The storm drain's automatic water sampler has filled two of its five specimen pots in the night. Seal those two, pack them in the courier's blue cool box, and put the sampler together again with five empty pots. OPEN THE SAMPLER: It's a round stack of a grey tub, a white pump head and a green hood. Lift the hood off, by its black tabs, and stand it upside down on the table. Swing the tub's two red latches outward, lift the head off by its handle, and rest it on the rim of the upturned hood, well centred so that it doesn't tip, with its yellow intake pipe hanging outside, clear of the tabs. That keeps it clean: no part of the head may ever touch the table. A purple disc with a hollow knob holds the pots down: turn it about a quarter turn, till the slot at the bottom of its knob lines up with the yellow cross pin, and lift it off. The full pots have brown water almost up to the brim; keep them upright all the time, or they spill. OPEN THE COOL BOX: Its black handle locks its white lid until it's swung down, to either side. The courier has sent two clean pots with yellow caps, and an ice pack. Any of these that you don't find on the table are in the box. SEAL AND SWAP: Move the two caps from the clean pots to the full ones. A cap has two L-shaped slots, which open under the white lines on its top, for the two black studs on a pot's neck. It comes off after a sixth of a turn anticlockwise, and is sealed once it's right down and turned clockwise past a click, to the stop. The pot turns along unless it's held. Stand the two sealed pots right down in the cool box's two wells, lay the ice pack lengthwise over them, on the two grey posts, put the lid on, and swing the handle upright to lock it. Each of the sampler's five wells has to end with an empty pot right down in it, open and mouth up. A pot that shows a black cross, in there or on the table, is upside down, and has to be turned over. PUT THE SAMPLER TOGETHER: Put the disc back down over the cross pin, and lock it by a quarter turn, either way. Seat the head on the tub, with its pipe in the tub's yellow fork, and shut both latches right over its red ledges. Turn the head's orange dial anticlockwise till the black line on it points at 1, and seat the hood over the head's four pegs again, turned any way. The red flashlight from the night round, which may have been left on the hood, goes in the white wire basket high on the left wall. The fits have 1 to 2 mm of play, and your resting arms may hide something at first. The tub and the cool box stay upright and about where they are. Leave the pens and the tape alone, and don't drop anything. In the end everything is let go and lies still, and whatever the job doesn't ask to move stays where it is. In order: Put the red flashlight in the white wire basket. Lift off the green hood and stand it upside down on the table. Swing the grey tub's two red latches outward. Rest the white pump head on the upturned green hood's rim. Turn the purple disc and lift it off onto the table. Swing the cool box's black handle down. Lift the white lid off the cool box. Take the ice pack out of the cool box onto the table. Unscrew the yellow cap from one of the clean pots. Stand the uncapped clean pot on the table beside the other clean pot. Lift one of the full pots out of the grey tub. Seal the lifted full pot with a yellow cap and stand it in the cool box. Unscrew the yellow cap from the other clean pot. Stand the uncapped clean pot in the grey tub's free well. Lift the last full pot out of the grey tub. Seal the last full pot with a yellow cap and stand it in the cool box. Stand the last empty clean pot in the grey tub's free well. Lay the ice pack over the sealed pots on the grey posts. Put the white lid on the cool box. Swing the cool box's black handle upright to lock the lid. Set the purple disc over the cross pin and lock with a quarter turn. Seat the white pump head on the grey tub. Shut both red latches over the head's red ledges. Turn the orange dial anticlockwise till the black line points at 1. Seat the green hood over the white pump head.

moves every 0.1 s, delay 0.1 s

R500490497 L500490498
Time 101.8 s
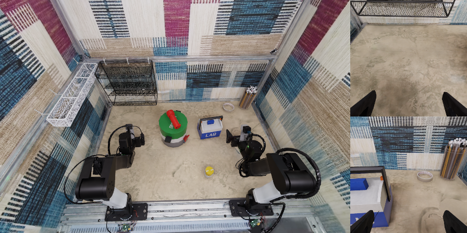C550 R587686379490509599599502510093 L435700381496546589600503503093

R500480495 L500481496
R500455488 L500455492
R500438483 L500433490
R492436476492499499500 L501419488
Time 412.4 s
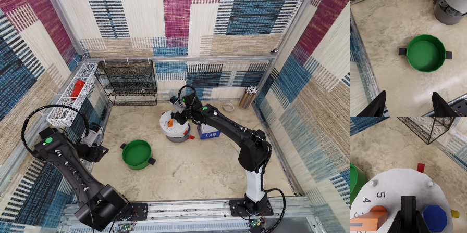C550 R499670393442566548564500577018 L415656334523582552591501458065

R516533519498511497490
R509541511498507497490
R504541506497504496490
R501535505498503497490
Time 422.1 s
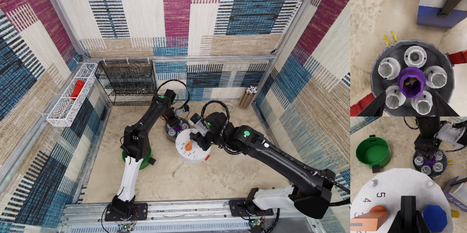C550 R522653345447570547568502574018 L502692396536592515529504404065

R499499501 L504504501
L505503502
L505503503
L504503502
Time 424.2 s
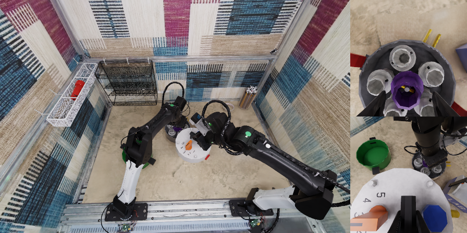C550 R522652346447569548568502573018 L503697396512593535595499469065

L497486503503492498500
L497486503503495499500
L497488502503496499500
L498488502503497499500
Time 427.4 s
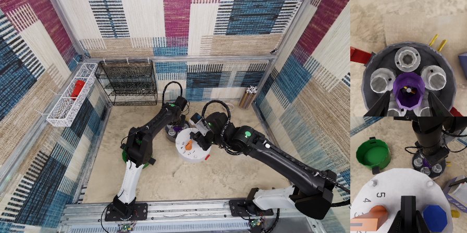C550 R522652346447570548568502573018 L503696397509592537597499477053

L500517498496501502500
L500517498496501502500
L500516498496501502500
L500516498497501502500
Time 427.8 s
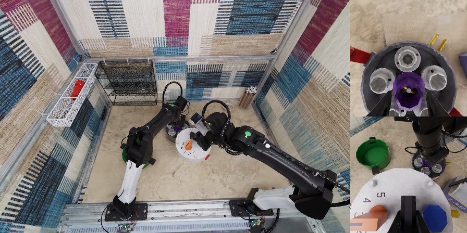C550 R522652346447570548568502573018 L503697397509593537597499477050

L500513498497501502492
L500506498498501501492
L500502499499500500480
L500501499499500500482
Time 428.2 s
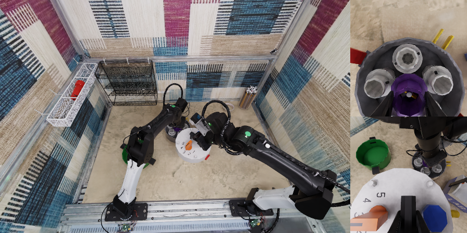C550 R522652346447570548568502573018 L503700397508593535597500477043

L500501499499500500483
L500501499499500500484
L500501499500500500484
hold
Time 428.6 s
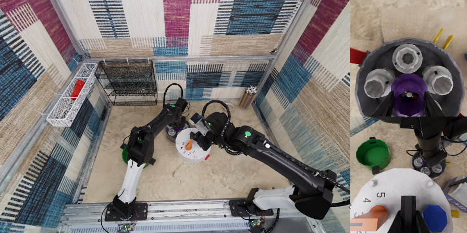C550 R522652346447570548568502573018 L503700397508594535597500477043

hold
L499501498500504500490
L499501497500507500490
L497501495500513500490
L497502492499517500490
L495502489499523500490
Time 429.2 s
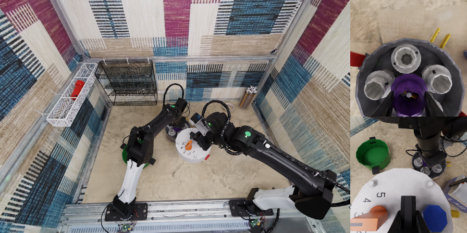C550 R522652346447570548568502573018 L503700397510593535595501470043

L493502486498528501490
L491502483498533502490
L490502481498537502490
L487502478497540503490
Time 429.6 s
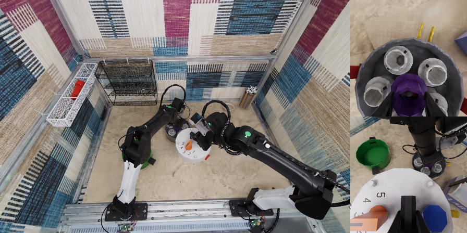C550 R522652346447570548568502573018 L503700396520592534584501446043

L485503474496541504490
L484503473496540504490
L483503472496538505490
L482503473496533505490
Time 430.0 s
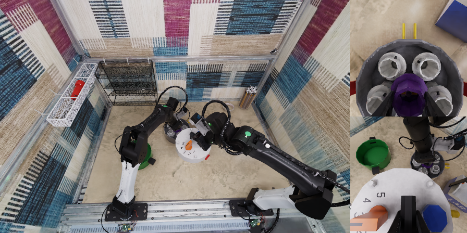C550 R522652346447570548568502573018 L502700394532591525559501419043

L482503475496529505490
L483503477496523505490
L482503479496519505490
L484503482496512505490
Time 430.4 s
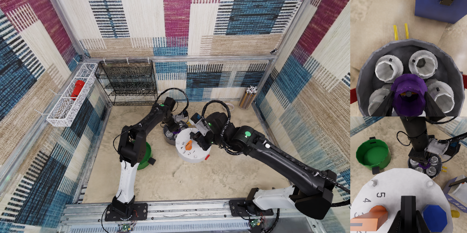C550 R522652346447570548568502573018 L501700391537591517535503407043

L485503485495507505490
L485503487495504505490
L486503487495502505490
L489503491495501504490
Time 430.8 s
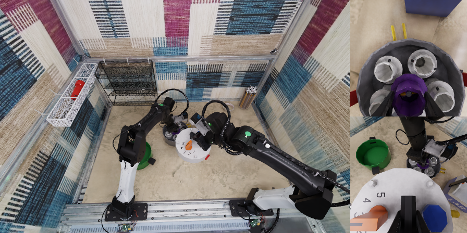C550 R522652346447570548568502573018 L500700390537592515527504404043

L491502494495500504490
L492502494496500504490
L494502496497499503490
L494502496497499502490
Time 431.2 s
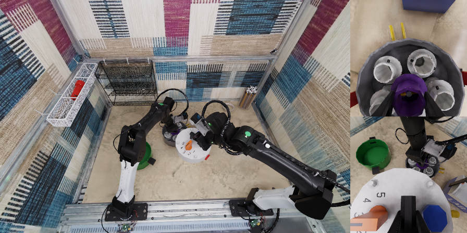C550 R522652346447570548568502573018 L499700389536593512526503403043

L494502496497499502490
L494502496497499502490
L494502497497499502490
L495502497498499502490
L496502498
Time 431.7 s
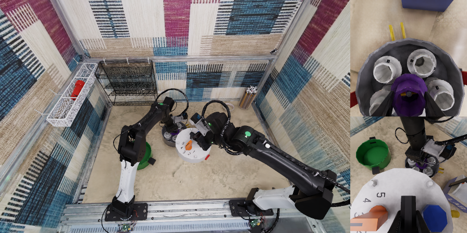C550 R522652346447570548568502573018 L499700388535593511526502403043

L497502499
L498501499
L498501499
L498501499
L498501499
L498501499
L498501499
hold
L499501499
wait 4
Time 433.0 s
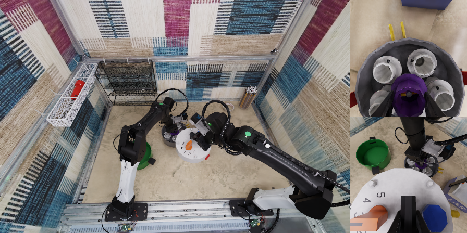C550 R522652346447570548568502573018 L498700388535593511526501404043

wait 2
L499501499500495501490
L499501500500490501490
L499501500499484501490
L499501501499479501490
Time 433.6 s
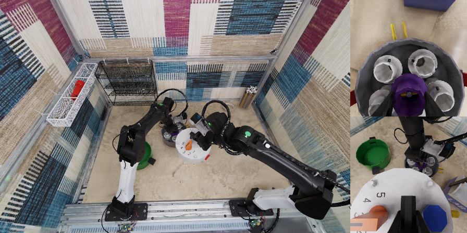C550 R522652346447570548568502573018 L498700388535593512531501405043

L500501501499472501490
L500501501499466501490
L500501502499459501490
L500501502499454501490
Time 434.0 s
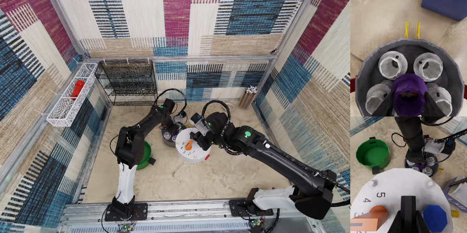C550 R522652346447570548568502573018 L498700388531593520553501415043

L500500502499451500490
L500500502499449500490
L499500502500451500490
L499500502500453500490
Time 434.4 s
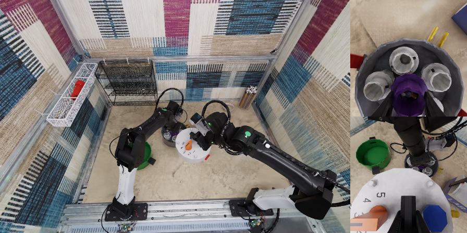C550 R522652346447570548568502573018 L498700389519593530585500447043

L499500502500459500490
L500500502500464500490
L501500503500471500490
L502500502501476500490
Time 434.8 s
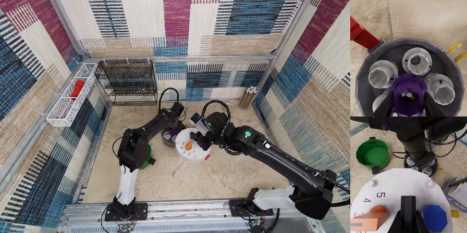C550 R522652346447570548568502573018 L497700388506594534598500483043

L504500502501485500490
L505501501501491500490
L505501502501496500490
L505501502
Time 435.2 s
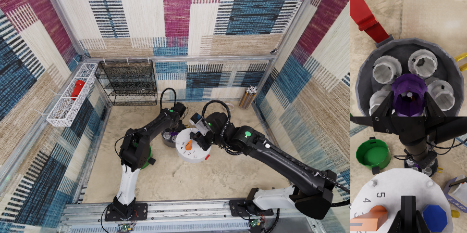C550 R522652346447570548568502573018 L497700388501594535600500498043

L506501502
L506500502
L505500502
L504500502
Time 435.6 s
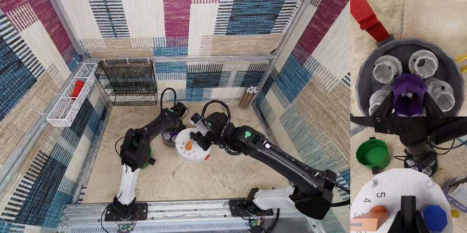C550 R522652346447570548568502573018 L497700388500594535600500499043

L504501502
L504500502
L503500502
L503500503
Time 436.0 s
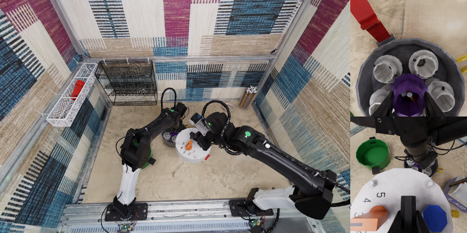C550 R522652346447570548568502573018 L497700388499594535600501500043

L503500503
L503501502
L502501501
L502501501
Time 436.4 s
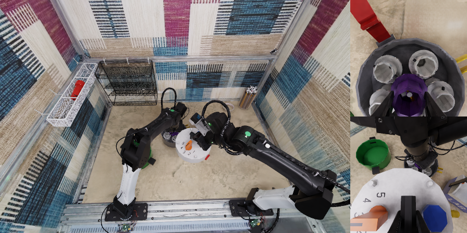C550 R522652346447570548568502573018 L497700388499594535600501500043

L502501501
L502501501
L502501501
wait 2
L501500500500500499514
L501500500500500499512
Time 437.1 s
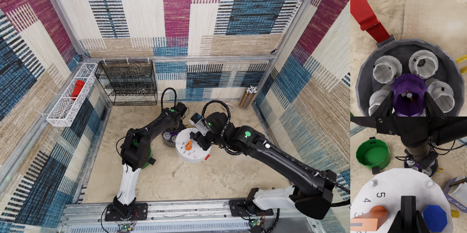C550 R522652346447570548568502573018 L497700389499594535600501500044

L501499500500500499509
L501494500
L502481502503500497500
L502472502505500496500
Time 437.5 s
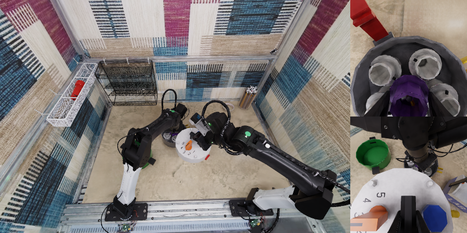C550 R522652346447570548568502573018 L497703388498594534600502500054

L501458502508500494500
L500445502511501493500
L490436501513506492500
L480433499514512491500
R496500509500502500490 L464439497513521492500
R492500517500504500490 L452447497513528494500
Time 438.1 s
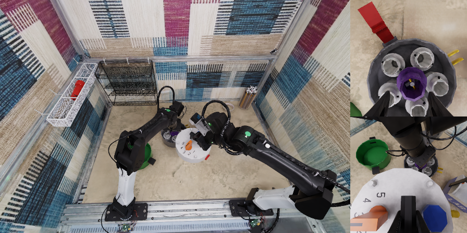C550 R522652346447570548568502573018 L493693387505592539600497493054

R483500535501508500490 L449452496513533495500
R477495549503511502490 L452453494514538495500
R474490559504514504490 L457453493514541495500
R475488563505516505490 L459453490515543495500
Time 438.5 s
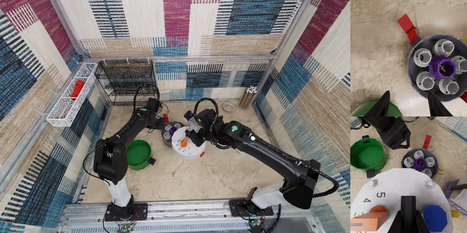C550 R516657354452573548571501570018 L472685386518589541595494470054

R476487564505517505490 L459455486514544496500
R477487563505517505490 L459457481513544496500
R478489562505517505490 L465457480513542496500
R480491561505517504490 L471456482513540496500
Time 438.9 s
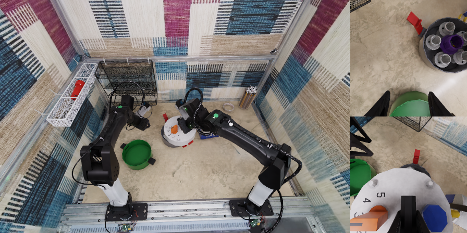C550 R506657372457571556580501560018 L453678384534586538580495440054

R485498551504515503490 L482465483510534496500
R491506541503513502490 L489475483507529496500
R500518525501510501490 L496480483505522496500
R503524517502507501490 L499480485505518496500
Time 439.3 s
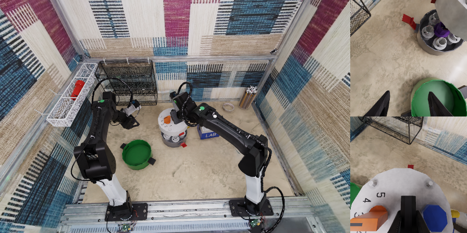C550 R498660386463569562586501551018 L443671382545583533560499420054

R504523512503505502490 L502479489505513496500
R504521510503504502490 L503480492504509496500
R504508510504504503490 L504481493504506496500
R502496512505504505490 L505482494504504496500
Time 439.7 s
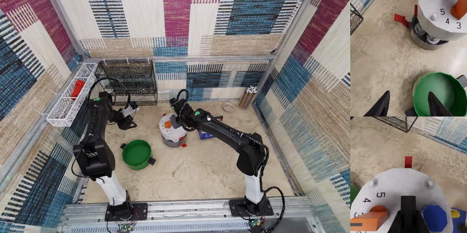C550 R499672387466572561587500549018 L441670381549582529551500414054

R503491511506504505490 L505482495504503496500
R504491510505504504490 L505483496504502496500
R505491508504504503490 L504483497504502496500
R506487508504504503490 L504483497503501496500
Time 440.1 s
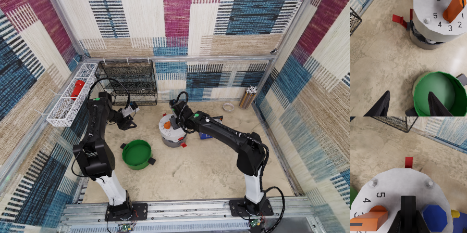C550 R498674388465570562587500549018 L441670380550582528549500413054

R506487508504503503490 L504484497503501497500
R506488507503503503490 L503487498503501498500
R507488506503503502490 L502491498
R506488505503503502490 L501493498
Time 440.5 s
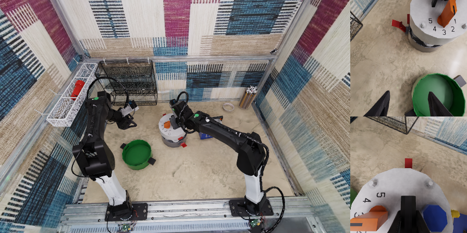C550 R498674389465569563588501548018 L442668380553580529548500412054

R504489503502502502490 L500493499
R502489501 L500495499
R501490499 L500496500
R501492499
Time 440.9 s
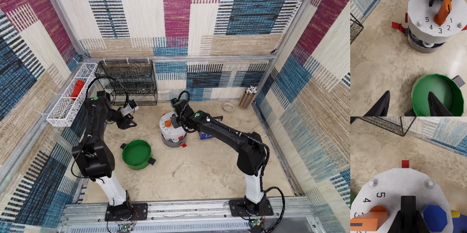C550 R499673390466568564589501546018 L442666379554579530548501412054

R501495499
R500499500
hold
R499503500
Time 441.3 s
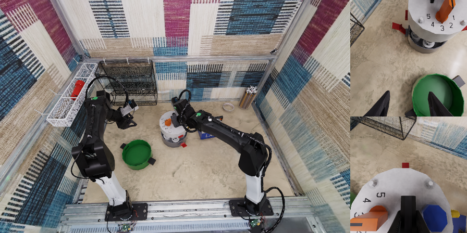C550 R499671390465567565589502546018 L442666379553579530548501412054

R500503500
R500503500
R500503500
R500503500
R500503500
R499503500
R499503500
R499502500
R499502500
R499502500
R499502500
R500509500
R500516500
R500523501
R500528501
R499522502
R498518503
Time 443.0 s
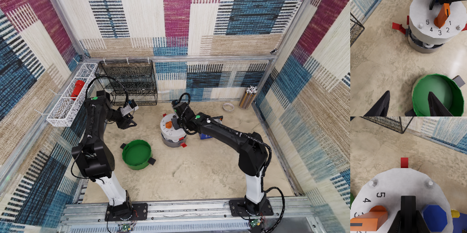C550 R500677390466568565589501546018 L442666379553579530548501412054

R498514502
R498511502
R498508502
R498507502
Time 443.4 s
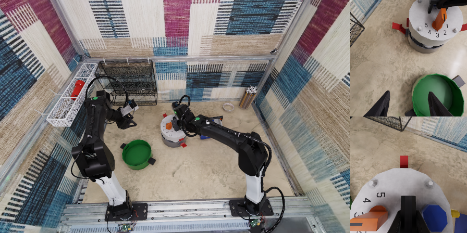C550 R500679390466568565589501546018 L442666379553579530548501412054

R499508501
R498508501
R498507501
R498505501
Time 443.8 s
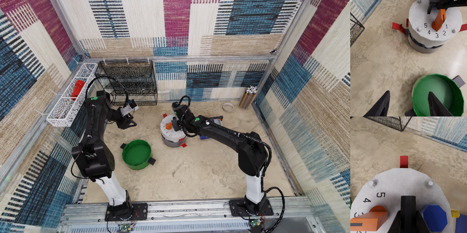C550 R500680390465567565589501546018 L442666379553579530548501412054

R498505501
R498504501
R499503500
hold
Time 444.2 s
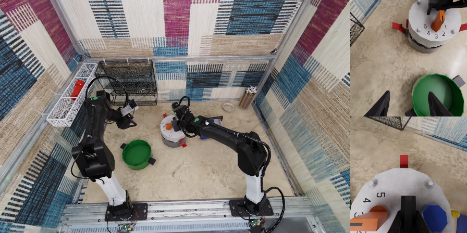C550 R500681390465568565589501546018 L442666379553579530548501412054

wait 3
R500503500500500499490
R499508500499500498490
R499512501
R499515501498500497490
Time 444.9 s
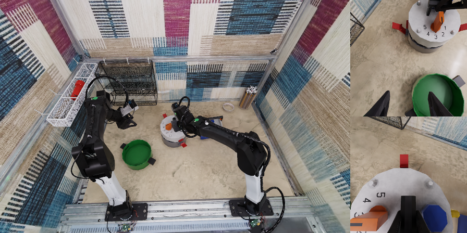C550 R500682390465568565589501546018 L442666379553579530548501412054

R500512500498500497490
R500508499
R500505500
R499503501500501499490
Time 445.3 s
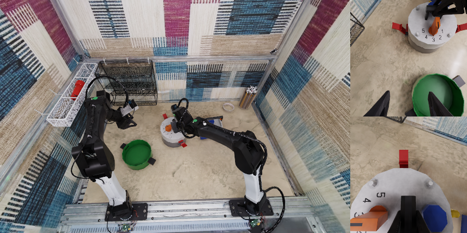C550 R499686391466569564589501546018 L442666379553579530548501412054

R500503500
R500502500
R500502500
R500502500
R500502500
R501502501
R501502501
R501502501
R501502501
R501502501
R501502501
R501502500
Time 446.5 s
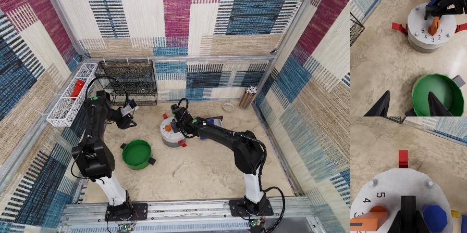C550 R499686391467569564589501545018 L442666379553579530548501412054

R502502500
R502502500
R502502500
R501502499
R501502499
R502502500
R502502500
R502502500
R501502499
R501502499
R502502500
R502502500
R501502499
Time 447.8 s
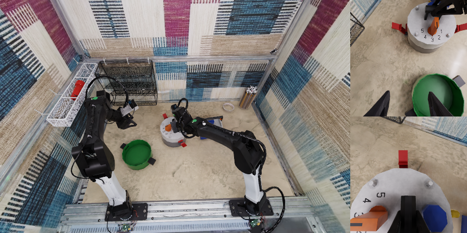C550 R499686391467569564589501545018 L442666379553579530548501412054

R500502499500498499490
R500502499500496499490
R500502499500492499490
R498501499500489499490
R498502499500484499490
R497501499500480499490
R496501498500477500490
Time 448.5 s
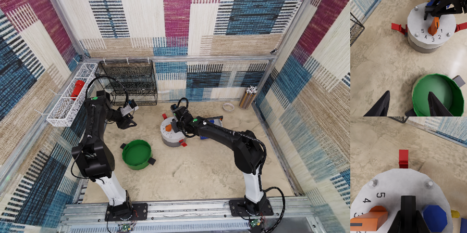C550 R499686392464569562587500550018 L442666379553579530548501412054

R495500496500475500490
R494500494500474500490
R493500493500473500490
R492500492500475500490
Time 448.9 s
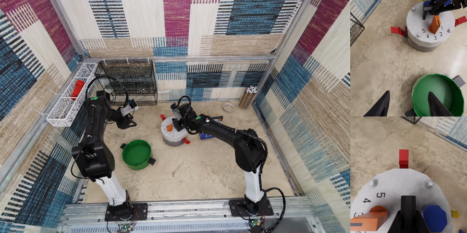C550 R499686393454569556577500564018 L442666379553579530548501412054

R492500491500476499490
R492500490500479499490
R493500489500481499490
R494500489499485500490
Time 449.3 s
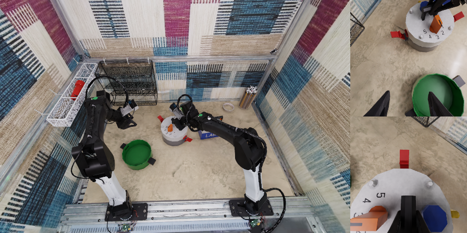C550 R498686394447569549567499574018 L442666379553579530548501412054

R496500489499488499490
R497501490499490499490
R497501490498491499490
R498501490498494500490
